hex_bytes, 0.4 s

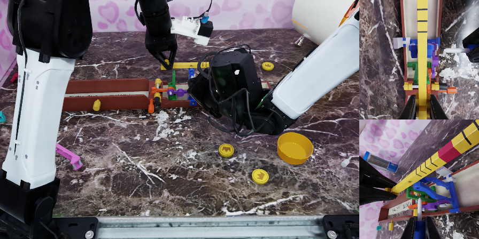R 25 442 541, -45 35 82, 61 80 -1, 12. L -36 422 601, 16 99 -1, 2 -1 -100, 18. Camera 540, -2 72 70, 100 2 0

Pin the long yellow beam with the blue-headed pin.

800800800800800800EE17FE7F282F8107FF819DFE
